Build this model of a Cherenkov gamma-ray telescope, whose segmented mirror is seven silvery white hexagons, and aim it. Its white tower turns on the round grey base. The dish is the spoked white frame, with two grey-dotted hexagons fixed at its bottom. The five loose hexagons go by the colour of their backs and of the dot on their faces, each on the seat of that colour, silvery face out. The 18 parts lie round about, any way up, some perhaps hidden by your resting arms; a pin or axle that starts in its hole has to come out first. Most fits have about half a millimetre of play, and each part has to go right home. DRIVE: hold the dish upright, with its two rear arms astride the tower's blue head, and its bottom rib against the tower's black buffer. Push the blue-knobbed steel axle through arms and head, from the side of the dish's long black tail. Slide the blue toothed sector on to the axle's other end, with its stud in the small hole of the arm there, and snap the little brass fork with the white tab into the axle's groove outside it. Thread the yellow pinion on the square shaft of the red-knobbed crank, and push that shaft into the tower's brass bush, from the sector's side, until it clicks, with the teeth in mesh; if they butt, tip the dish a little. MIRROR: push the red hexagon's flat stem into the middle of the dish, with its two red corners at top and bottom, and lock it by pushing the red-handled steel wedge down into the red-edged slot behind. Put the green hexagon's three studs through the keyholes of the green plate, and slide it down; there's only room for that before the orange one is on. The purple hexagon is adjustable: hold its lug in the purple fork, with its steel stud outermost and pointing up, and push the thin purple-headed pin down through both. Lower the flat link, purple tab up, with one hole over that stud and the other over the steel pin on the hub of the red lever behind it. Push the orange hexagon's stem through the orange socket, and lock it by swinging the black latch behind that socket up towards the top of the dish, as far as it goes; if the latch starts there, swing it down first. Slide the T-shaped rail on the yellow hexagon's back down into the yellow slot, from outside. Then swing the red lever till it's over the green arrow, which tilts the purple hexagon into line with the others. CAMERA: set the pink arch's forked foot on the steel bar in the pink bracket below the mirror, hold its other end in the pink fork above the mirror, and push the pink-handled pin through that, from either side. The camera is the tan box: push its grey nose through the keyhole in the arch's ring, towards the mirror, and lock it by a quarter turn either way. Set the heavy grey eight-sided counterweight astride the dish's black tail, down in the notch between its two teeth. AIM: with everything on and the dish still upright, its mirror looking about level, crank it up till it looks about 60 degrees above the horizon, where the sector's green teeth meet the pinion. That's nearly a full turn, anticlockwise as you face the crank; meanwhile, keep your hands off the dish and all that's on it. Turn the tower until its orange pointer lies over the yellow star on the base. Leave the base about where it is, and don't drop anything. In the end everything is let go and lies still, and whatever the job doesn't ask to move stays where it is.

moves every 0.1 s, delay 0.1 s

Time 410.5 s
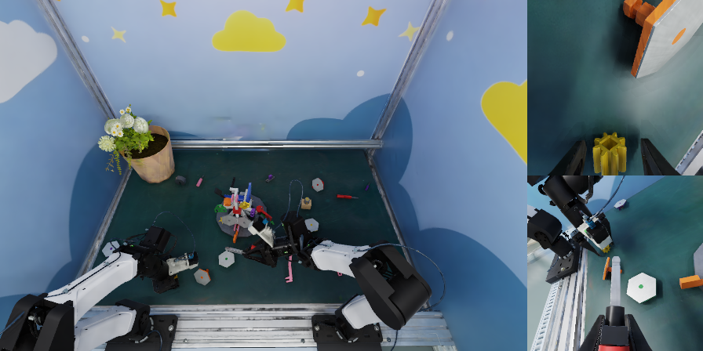C550 R480690331407537499517545588015 L420718318517598507541499409051

L500500503
L499500503
L499500502
L499500502
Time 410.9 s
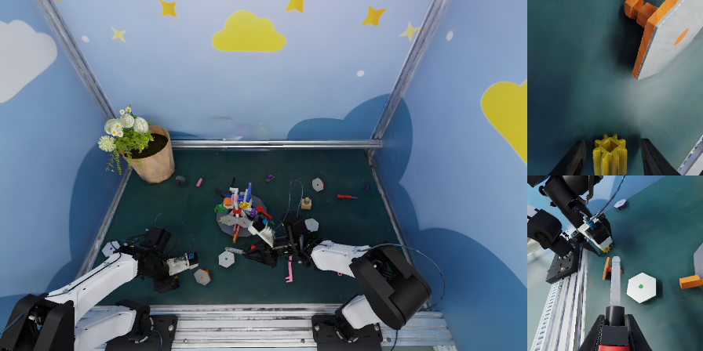C550 R480690331407537499517545588015 L420718318517598508541500409051

hold
hold
hold
hold
hold
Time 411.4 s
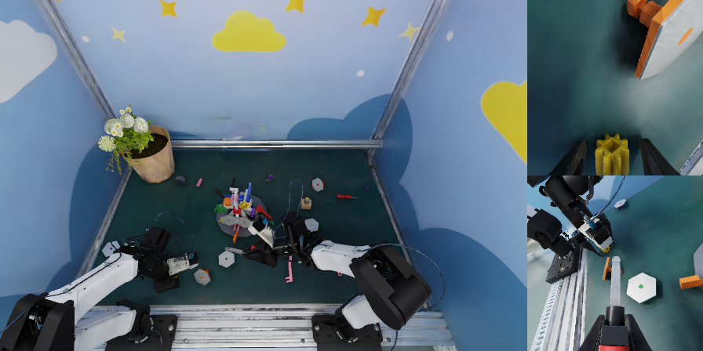C550 R480690331407537499517545588015 L419718319516598508541501409051

L500499500499500500460
L500499500499500500460
L500499500500500500468
L501499501500500500475
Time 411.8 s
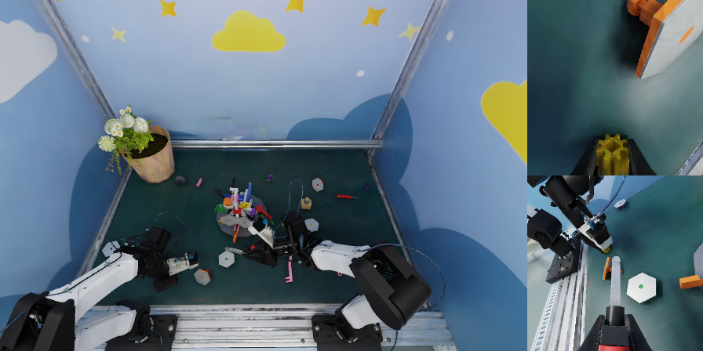C550 R480690331407537499517545588015 L419718319516598508541500409026

L501499501500500500476
L500499501500500500476
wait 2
L500496499
L500493497499500500490
L500484499
L501475502
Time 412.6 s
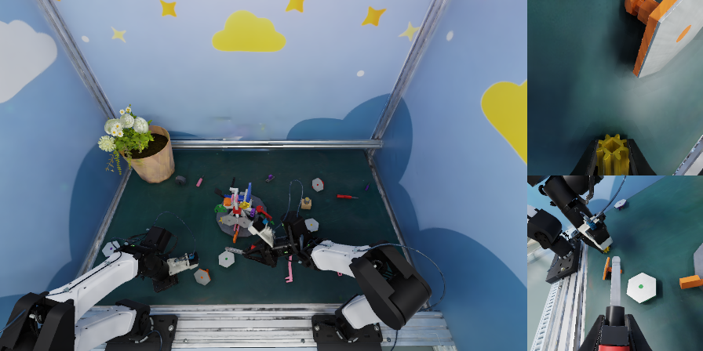C550 R480690331407537499517545588015 L419717318516599507541500409026

L501479501
L500488498
L499498493
L499500494
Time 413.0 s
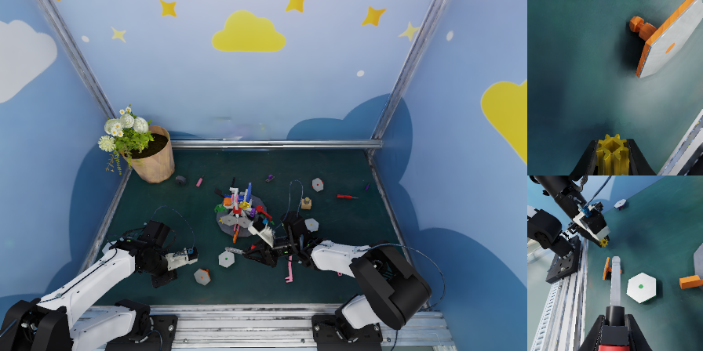C550 R480690331407537499517545588015 L420712320516598508541500409026

L499499496
L500499497
L500499498
hold
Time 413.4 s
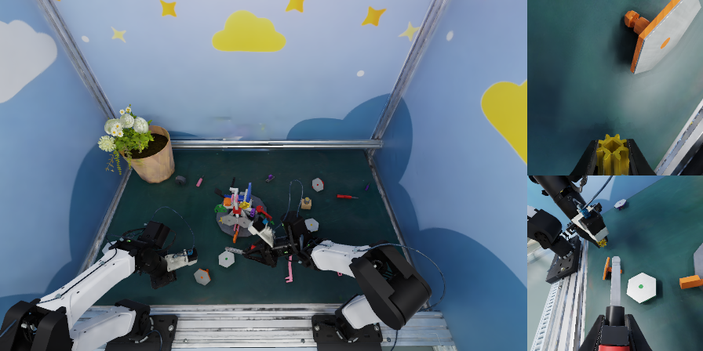C550 R480690331407537499517545588015 L419711319516599507541500409026

hold
hold
hold
R501491505498505502490 L503492504503494499490
R502481511496509504490 L506483508505489498490
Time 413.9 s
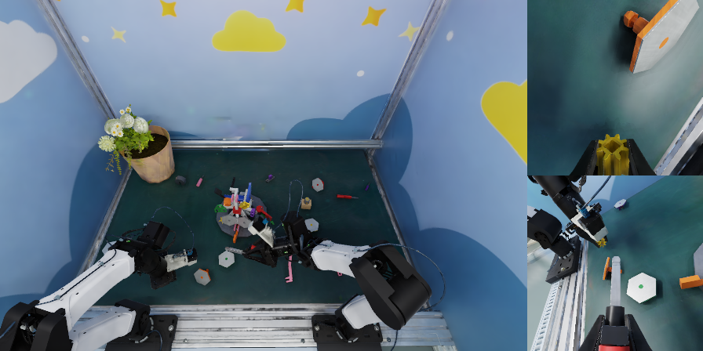C550 R480690331407537499517545588015 L420711319516599507541500409026

R504466520494514507490 L512470518510479495490
R505456528494518510490 L516462528514470492490
R507451533494520512490 L521456537518465487490
R506448535494520513490 L523453542520462484490
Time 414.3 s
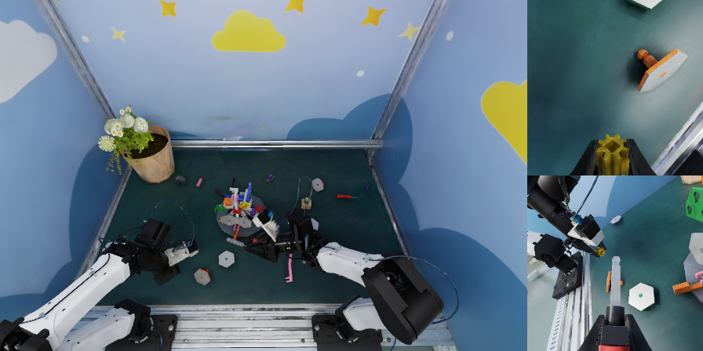C550 R482681334405531508523551583015 L424703323520596520556506417026

R506446536495519515490 L526450546521461479490
R505442537496519516490 L528447550522462475490
R505441536497517517490 L529445551522464470490
R506440535498516518490 L530443552522466466490
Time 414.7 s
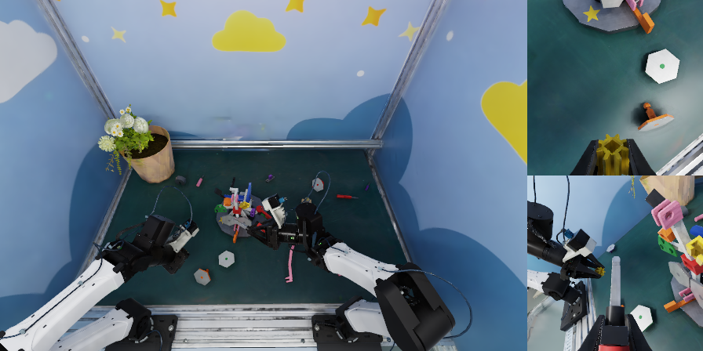C550 R484668342405520523530560574015 L433690332526587542580505440026

R505448530500514515490 L531441551522468463490
R505456525501511513490 L532437551522470460490
R503468518502508509490 L532434549521473457490
R502476514503506506490 L531433548520476455490
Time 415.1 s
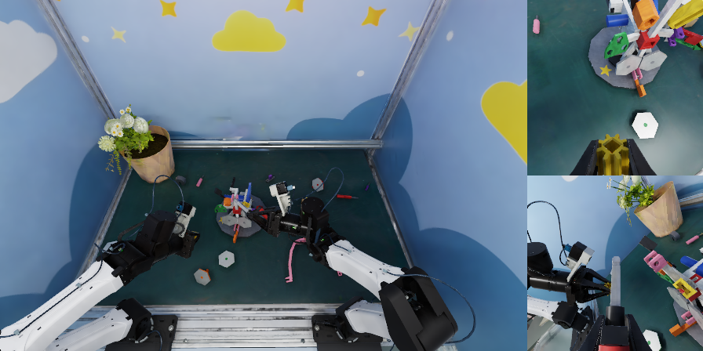C550 R485657349406508532529567568015 L444677344537566565592481467026

R501481511503504504490 L530434546518479453490
R501483510504504503490 L530436543517481452490
R501483509504504503490 L529437540515485451490
R501484509505503502490 L528439537514487450490
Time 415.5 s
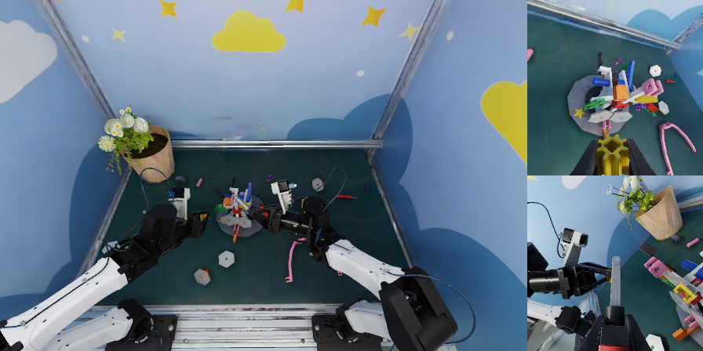C550 R486656349406507533529568567015 L452664354546545577584451478026

R501486508504503502490 L525444534512490451490
R501491505503502501490 L525447530511493451490
R501498503 L523452526510495456490
L521456522509497459490
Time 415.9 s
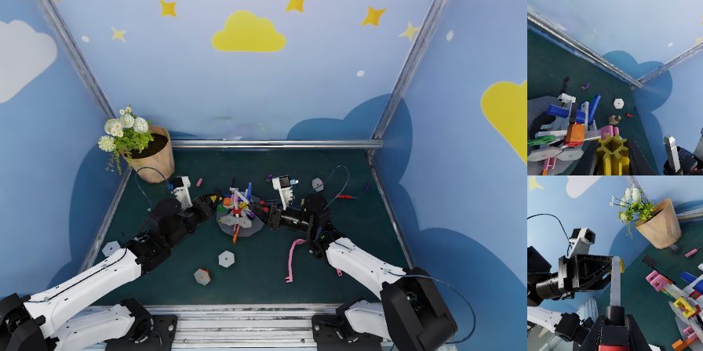C550 R486652351407504536530566569015 L462653364552518583555418483026

L517462516508498466490
L513466513507498471490
L510471508507498478490
L508475506507498483490
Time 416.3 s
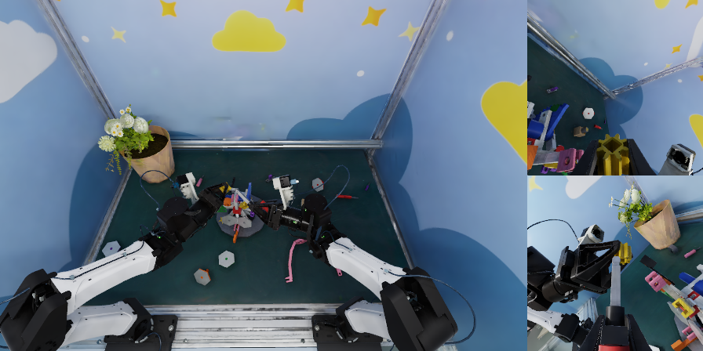C550 R486652352407504537530566569015 L468649367555506584535408483026

L509480500507498488490
L510485496506498491490
L507487497506497494490
L501489501505497495490
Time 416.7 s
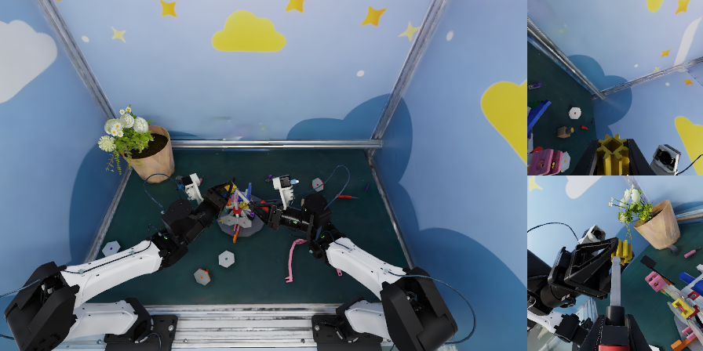C550 R486652352407504537530566569015 L472647366555500583527405482026

L497490503505497496490
L498491503505498497490
L498491503505497497490
L497492503504497497490
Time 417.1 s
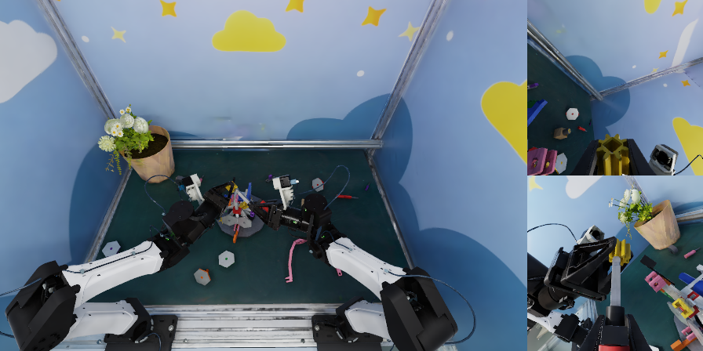C550 R486652352407504537530566569015 L472646366555499584526405481026

L498493502504498498490
L498494501503499498490
L499497500
hold
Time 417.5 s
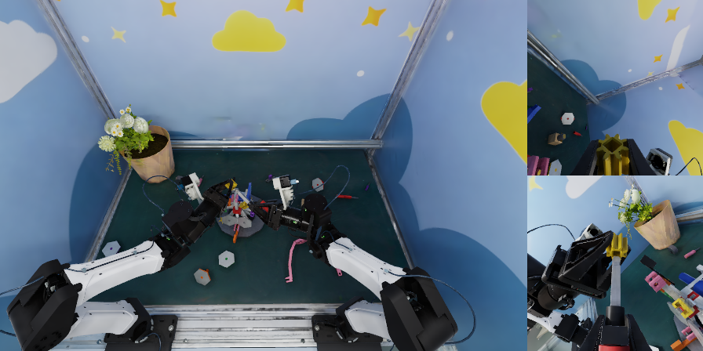C550 R486652352407504537530566569015 L472644367553494584524405479026

L499502500
L500502500
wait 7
L501502500500499500490
L501501499500498500490
L502501498
